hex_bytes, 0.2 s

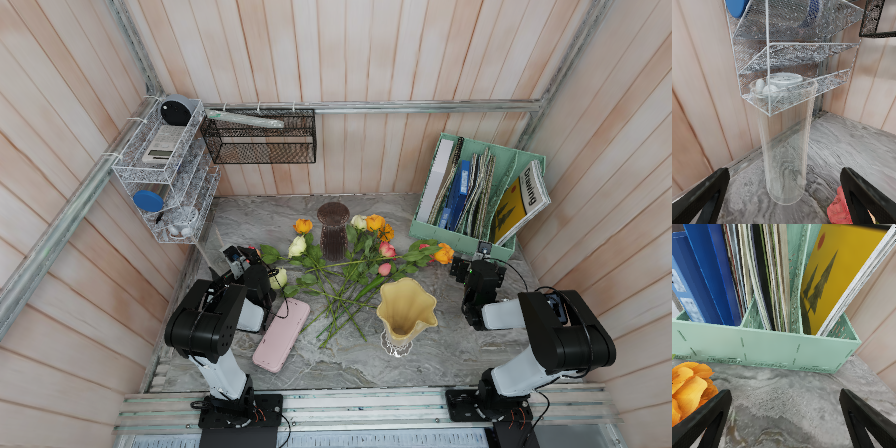R 424 800 510, 40 32 86, 92 -13 -37, 92. L -322 752 485, -73 4 68, 69 2 73, 92. Camera 895, -1 77 63, 100 1 0

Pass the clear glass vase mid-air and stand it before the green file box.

8008008008008008000007948068DE7FE7F8810000
